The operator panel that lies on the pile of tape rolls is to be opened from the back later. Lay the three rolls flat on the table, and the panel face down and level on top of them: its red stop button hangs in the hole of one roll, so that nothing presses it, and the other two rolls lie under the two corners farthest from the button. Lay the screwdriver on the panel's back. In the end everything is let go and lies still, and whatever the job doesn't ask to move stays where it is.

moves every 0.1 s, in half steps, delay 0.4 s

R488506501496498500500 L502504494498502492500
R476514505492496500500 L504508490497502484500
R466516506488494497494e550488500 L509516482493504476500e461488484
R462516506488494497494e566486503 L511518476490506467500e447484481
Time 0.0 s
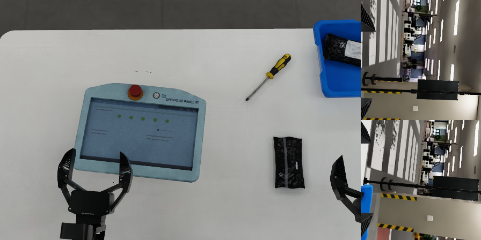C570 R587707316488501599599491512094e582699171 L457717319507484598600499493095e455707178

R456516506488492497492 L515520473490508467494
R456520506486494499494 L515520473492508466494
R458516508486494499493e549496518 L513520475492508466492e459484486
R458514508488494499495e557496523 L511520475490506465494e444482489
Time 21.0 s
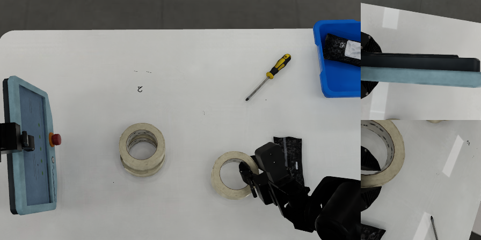C570 R541775321468576556586499551023e619697235 L410739321501599517600498505027e390667242

R498504498500500502520 L506494502502540506490
R500504496498500500509 L504496500502540508490
R502482496 L508496498502540506490
R502458496 L508498498502540506490
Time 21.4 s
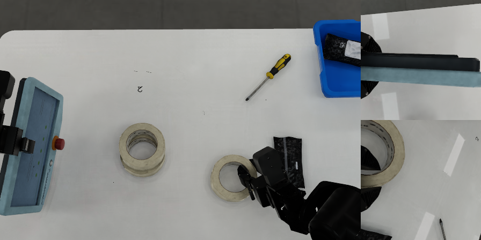C570 R541780321468576556586499550037e617699235 L411739322502599517597502478027e391666245

R494434506 L504500500502536508490
R488428505502496500500 L502502500500534508490e490466496
R486438505 L502500500500526504490e492472498
R471454511502494500500 L500498502502528506490
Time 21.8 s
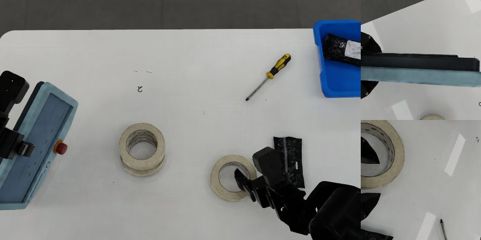C570 R541778320468577555587500550045e617698235 L411739322502599517589506455027e389661244

R453464514500492500500 L496500504502534508490
R437472519500490502500e459522530 L500502502502540508490
R433484519500490502500e452524532 L502502498500540506490
R435492519500490500500 L498502498502538508490
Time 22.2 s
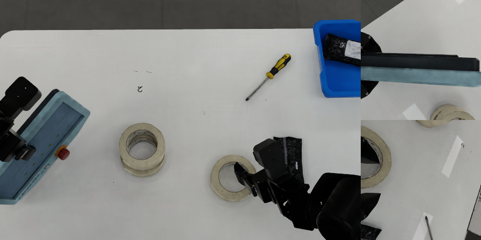C570 R538766322467577555585499552045e618697238 L411739321502599517575509434027e387655242

R437492521500490498500 L496502500502538508490
R437492519500490500500 L498502500502538508490
R437492519500490500500 L498502500502538508490
R437494517498490500500 L496502502502538508490
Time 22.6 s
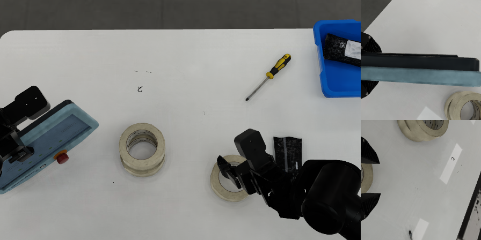C570 R527761325463577553582500557045e612699243 L412739322502599517556512418027e386653240

R435492519498490500500 L494502502502538508490
R437492519500490498500 L494502502502538508490
R437494519500488498500 L494500502500536508490
R437494517500488500500 L494500502500530506490
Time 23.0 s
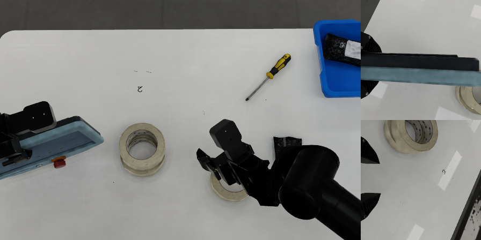C570 R514759329460576550578500563045e603701251 L412739321502599517530516406027e385652236

R443494517500490500500e451496530 L494500504502524504490
R463498510e465498516 L492500504502514504490
R470498509498496500500 L494502504502508502490
R472500509498496498500 L496502504502506502490
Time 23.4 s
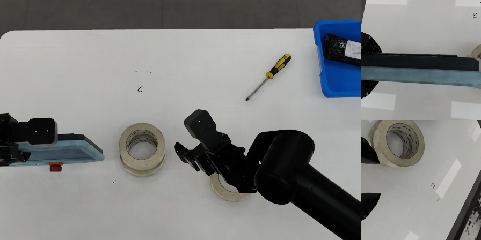C570 R499757334456576547572500569045e592701259 L413739321502599516499516401027e384651234

R466496508500494498500 L496500504500506502490
R474500507 L494500502
R486502503 L496500504
R488502501498498500500 L498500506
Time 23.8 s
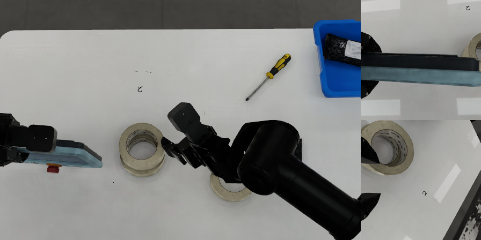C570 R493756336454576545570500571045e586700263 L412739321502599517491517402027e384651234

R488500501500496500500e497486516 L498500506
R484498503e497484518 L500500504
R488502505
R488502503498498500500
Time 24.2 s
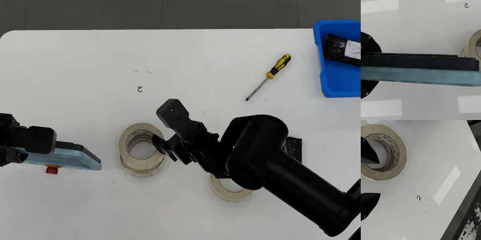C570 R488756337453577544568500573045e582698266 L412739321502599516489516402027e384651234

R488500501
R494500502
R496502498
hold
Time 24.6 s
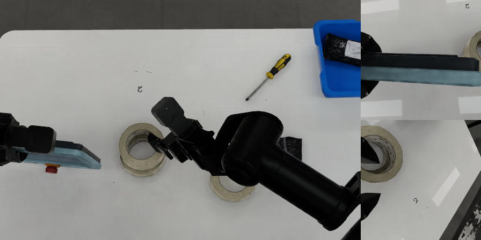C570 R485755338452577543567500574045e581697268 L412739321502599516489517402027e384651234

hold
hold
hold
hold
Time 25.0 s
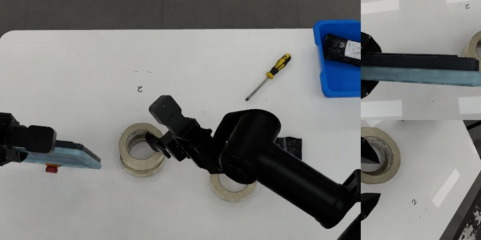C570 R484755338452577543567500574045e579696269 L412739321502599517489517402027e384651234

hold
R494516506
R490530510
R487544513
R485550515
R489550512
R494550508
R498542506
R500538502e492494506
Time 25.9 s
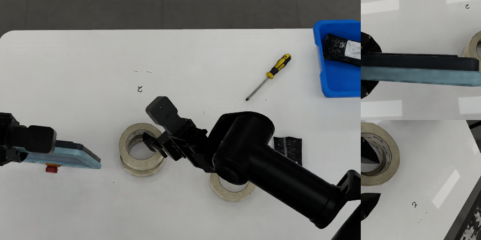C570 R482761340452576543567501574045e577697269 L412739321502599517489517402027e384651234

R502522500500500498460e498494508
R504506502502498498460
R502498504502500500463
R502500502500500500476
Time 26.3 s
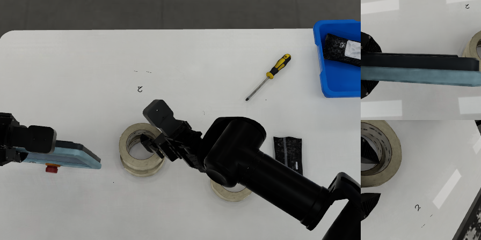C570 R480770341452577543567501574045e573697269 L412739321502599517489517402027e384651234

R502500502500500500476
R502498502500500500477
R502488500
R500476500
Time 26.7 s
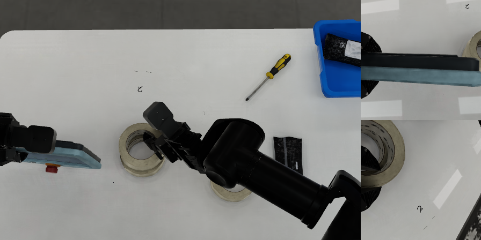C570 R480772342452577543566500575024e572696270 L412739321502599517489517402027e384651234

R498458504
R496450504
R498466506
R498486504
R500498500
hold
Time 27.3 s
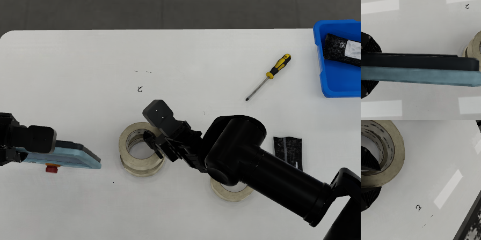C570 R480768341453577542567500575024e574696270 L412739321502599517489517402027e384651234

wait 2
R520500511500504500490
R541502522500508500490
R559504533500512500490
R558502535500514500490
R560502537502514500490
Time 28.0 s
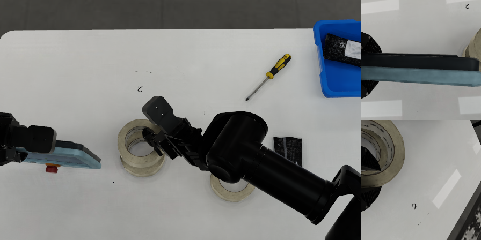C570 R480765342452577543567500575024e575695271 L412739321502599517489517402027e384651234

R560502535502514502490
R563504533500514500490
R560504535500512500490
R562504537500512500490 L512500503508502500490
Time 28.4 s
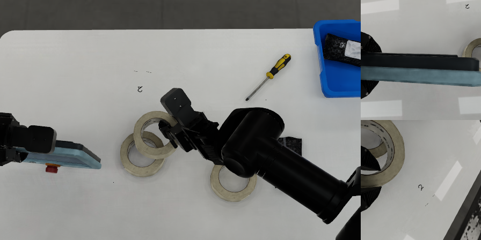C570 R492766348456577546573500569024e580695270 L412739321502599517489517402027e384651234

R566504539500514500490 L524500503514502499490
R564502537500514502490 L540500500520504497490
R562504535500514502490 L546504494522504495490
R566506535500514500490 L552504496526504495490
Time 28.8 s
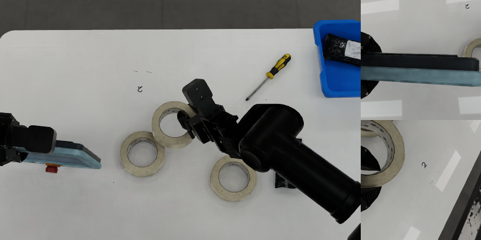C570 R504767354461577550578500562024e585695270 L412739322502598518489518402027e384651233

R562506535500514500490 L554504497526504495490
R562514535500514500490 L556504497528504495490
R558522535500512500490 L558504499528504495490
R539544524500508500490 L558502499528504495490
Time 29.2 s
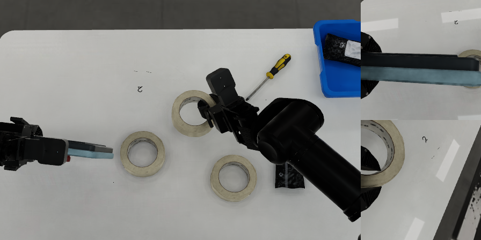C570 R518768362466577554584500554024e589694269 L421738324505593536488537408027e383650230

R519558513 L558502499528504495490
R500556498 L562504501526504495490
R502544496 L564506501526504497490
R500520500500500500522 L564506501526506497490
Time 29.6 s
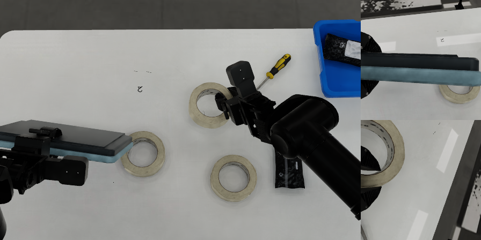C570 R530772369470577557589500546024e589693269 L432738325509583555488555418027e383651228

R500508500500500500522 L564506501524506495490
R498502500502500500520 L562508501522504495490
R498502500500500498509 L562506503524504495490
R498482498 L564506505524506495490
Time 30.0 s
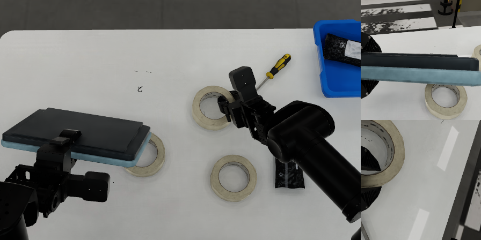C570 R530780368470577556589500546024e586695269 L442739325511573567488568428027e384655231

R498460498 L564506505522506495490
R506436504502504502500 L558508505520504497490e525558513
R510428506502508502500 L554506505520504497490e528558509
R506446504502506502500 L540500506516502497490
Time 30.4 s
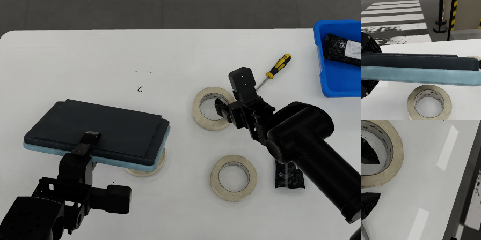C570 R529780368471577557589500546044e586695269 L453741326514562578489579439027e387663235

R512466505500514504500 L542498508516502497490
R526480503500524504500 L550498510520502497490
R534488506500530504505 L564502507522504495490
R534498506500530506505 L568506503520506495490
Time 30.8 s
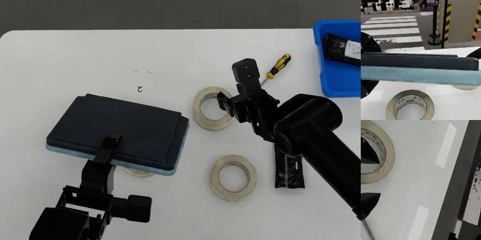C570 R531769369472577558590500543044e591693269 L463744326517553583490585448027e392673239

R530502507500532506506 L560506505520504495490
R532504508500532506500 L558504507520504495490
R530504507498532508500 L562502507520504495490
R536506508498532506500 L564502507522504495490
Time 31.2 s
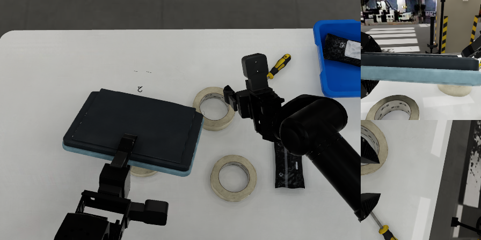C570 R536765370481576562596502527046e592695267 L472746327519543588491590458027e398682242

R534506508500532506500 L562502505522504495490
R536508506500532506500 L562502505520504495490
R536508504498532506505 L562500505520504495490
R532506506498530506505 L560496507522504495490
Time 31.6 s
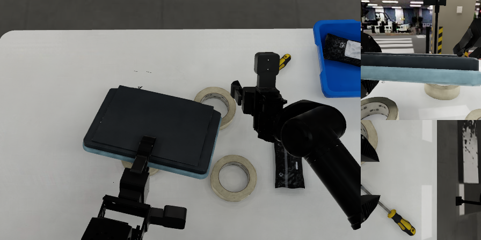C570 R543764372492576565600507505051e590698264 L483750328521534592493594467027e406691244

R518504503500520504505 L542490504516502497490
R516506501500516502500e502498504 L534490504514502497490
R518506501500516502500e504496506 L532488506514502497490
R520504503500514500500 L538486504514502495490
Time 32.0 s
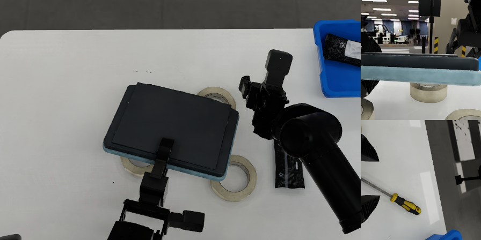C570 R550765374504576565598510482053e587701262 L493754329523524594494597477027e415699245

R514502503498512502500 L534484502514504495490e525520489
R508502502498508502500 L528484501512504497490
R508502502500506500500 L522486501510502498490
R508502500500506500500 L524488499510502498490
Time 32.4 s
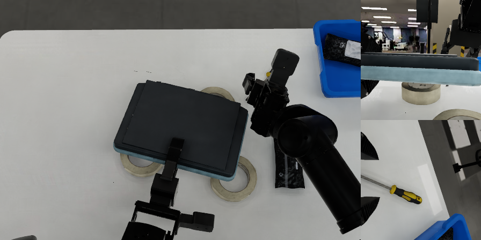C570 R554765375511575565594513469056e585701262 L499756330524518596495598483027e421703245

R506502500500506502500 L528484499512502497490
R506504498500506502500e508494506 L528482499512502495490
R504504498e510494506 L520480499510502496490
R506502500 L514480499508502498490
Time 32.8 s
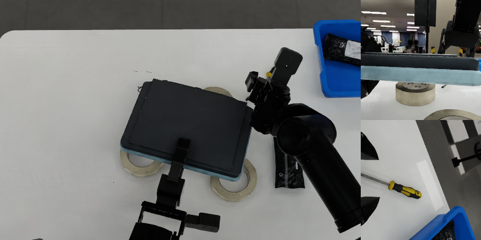C570 R555765375513576564593513465056e585701263 L502757330524515596495599486027e425705244

L510480500506502498490
R504502498 L514480499506504496490
R504502498 L514480499506504496490
L512478499508502498490
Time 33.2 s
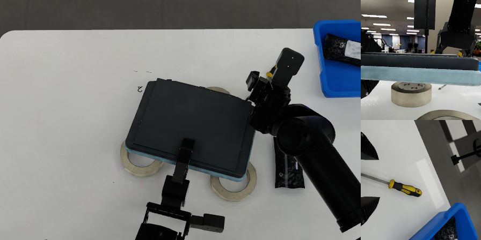C570 R555765375514576564592515463056e585700263 L504758330524512596496599488027e427707243

L510482500506502498490
L508490498
L506496498
hold
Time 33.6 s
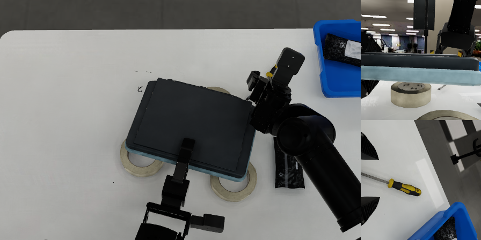C570 R556765375514576563592514463056e585700263 L504756330525510596496599490027e427707243

hold
hold
hold
L500520500502498500490
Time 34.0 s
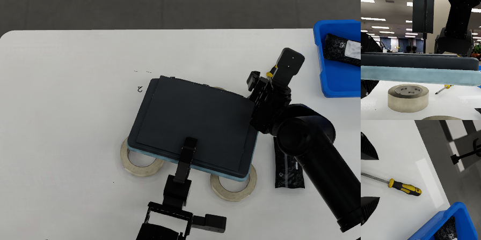C570 R556766375514576563592514463056e585700263 L506755330526509596497600491027e428707243

L500538500506498498490
L498556498
L496560498
L494552500
L498540500
R501516512502500504500e501490514 L500532500
R505530524504500508500e493486520 L500528498
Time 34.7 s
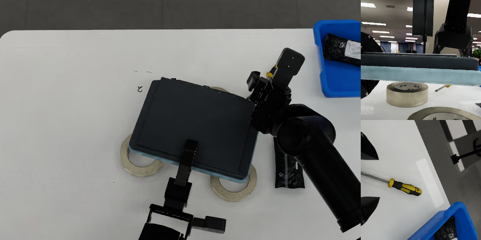C570 R556766375514576563592514463056e586700263 L506763330526506596498600495028e432709242

R514542535504500508500 L498526498500498500514
R510546539505500512500 L498530498498498500505
R508550532504502510500 L496532496494498500512
R511552525502502506500 L494536494492498502506
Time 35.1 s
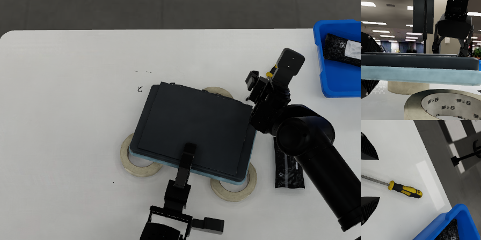C570 R556769377511576565591518463056e584699265 L506768331526505597498600496028e436711241

R505544514 L492536492492498502512
R506538508 L492534490492498502508
R502520500498500498486 L492532490490498502505
R500504496498500498486 L493532488490498502500
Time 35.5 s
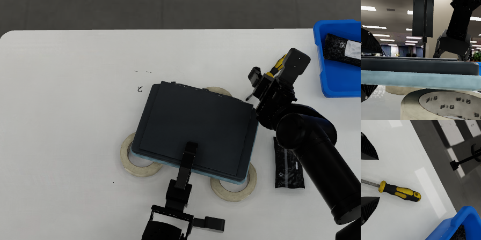C570 R557777384506574567590526464056e579696269 L507769332526502597499600499038e438711241

R498498496500500500460 L493532488490498500500
R494500494500500500460 L493532488490498500500
R496502496500500500462 L493530488490498502500
R498502500500500502479 L496522490492500502500
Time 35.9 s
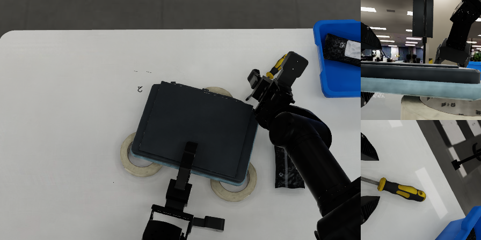C570 R558782385506574567589525463047e572693273 L507770332526501597498600499049e439712241

R498492500500500502493 L496518490494500502500
R498482500 L494516494
R498472500e538502496 L494512496
R496472500e538500496 L496508498
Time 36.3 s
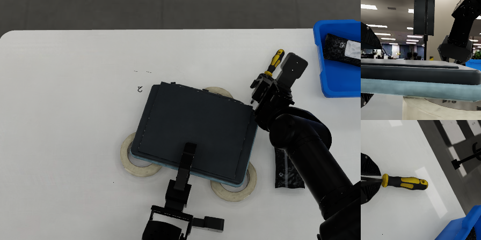C570 R557783384506574567589526463006e573694272 L506771332525503597499600497049e439712241

R498470502 L496504500
R494476502
R496484498
R498484500
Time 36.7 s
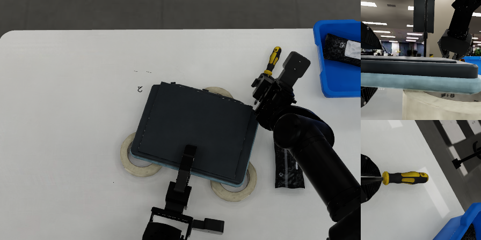C570 R558780383506575566589526462005e577695271 L506773331525505597498600496049e439712241

R496482500
R498482500
R498488500
R498494500
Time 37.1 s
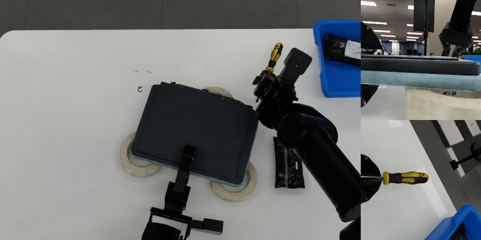C570 R558775383506574567589526463005e582695270 L506773331525505597498600495049e439712241

hold
hold
hold
hold
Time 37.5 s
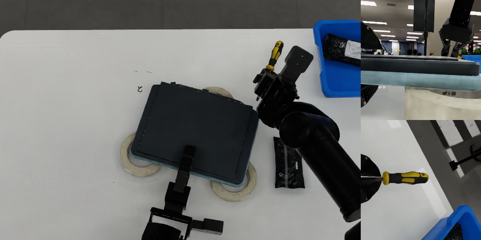C570 R558773383506574567589526463005e584695269 L506773331525505597498600495049e439712241

R500474496 L495500480
R500448492 L490500457
R491432486502496500496 L487502439
R477432477502494500496 L487502435
R479454481 L492500456
R467474472500492502496 L490502451
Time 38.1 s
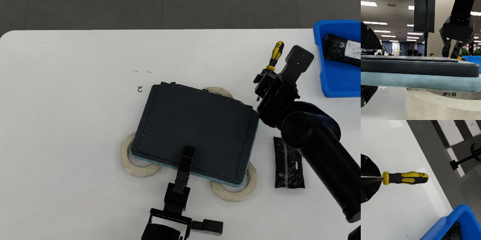C570 R558770382507575566589525463005e586695268 L505773329525505597498600495049e438712240

R456488458498488502496 L487498443
R446494451498484500496 L475482445496500500500
R444498451498484500496 L470458459494500500500
R450500458498488500496 L467440482494500502500
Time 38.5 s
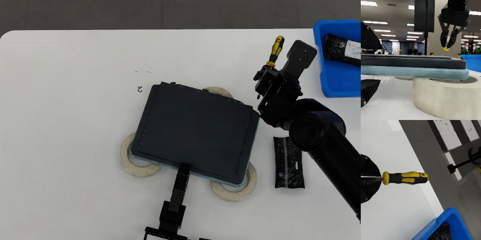C570 R555759378505574567590526465005e593696265 L503773318525505597498600495049e433712234

R458500464498490500496 L470436493492502502500
R462498466498490502496 L468430504494500500500
R464498466498490502496 L465430510496500500507e444462499
R464500466498490500496 L467432512494502500507
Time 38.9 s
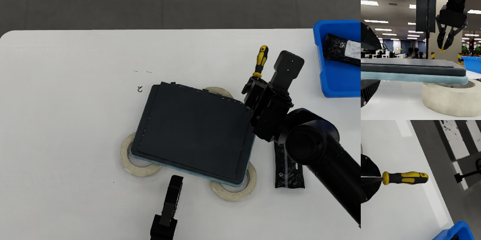C570 R545758369498575566593525473005e596698262 L497768310524508597497600492049e424709230

R462500466498490500496 L463434514494500502506
R462500466500490500496 L463430516496500502510
R462500464500490500496e493514484 L465432516496500500508
R464500466498490500496e493514486 L465436516496500500506
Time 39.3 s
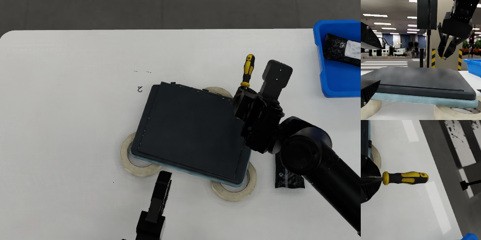C570 R537757362493576564595526480005e596699259 L489754310525515596496599485053e411700231

R454498462498488502496 L473446515498500500506
R448496457498486502496 L477454513498500500500
R440498449498486500496 L488474507
R440498449498486500496 L496488504
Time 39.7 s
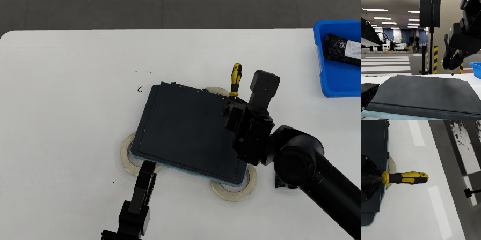C570 R531757356489577563596525486005e596701257 L482743313524519595495598481061e403693232

R440498449498484502496
R444500449498486502496
R454520460498488500496
R465542470498492500496
